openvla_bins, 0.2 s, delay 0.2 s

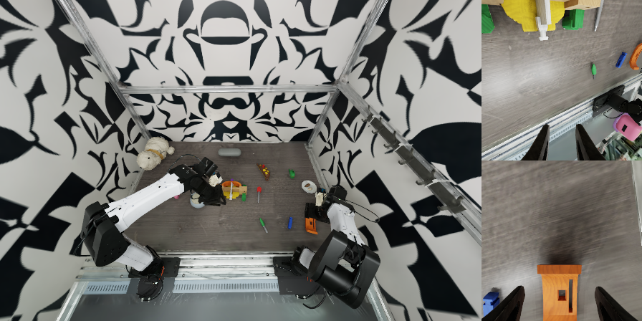R 363 269 750, 6 42 91, 96 21 -16, 72. L -86 188 674, 49 62 61, 87 -28 -41, 25. Camera 801, 1 -63 -78

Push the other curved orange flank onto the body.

128 128 128 128 128 128 203 128 128 128 128 128 128 70
